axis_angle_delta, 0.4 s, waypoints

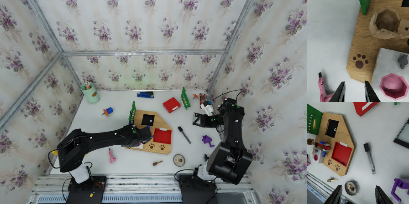R 275 -332 209, 34 47 -82, 18 -88 -43, 50. L 224 93 89, 41 28 -87, 11 -96 -26, 29. Camera -127 -60 887, 64 -1 -77, -1 -100 0

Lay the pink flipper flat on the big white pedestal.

right position: -0.3 -0.2 0.3; rotation: -0.81 0.44 -0.39 1.1
left position: -5.9 9.2 -2.3; rotation: 0.40 0.66 0.64 28.8; gripper: 2.9
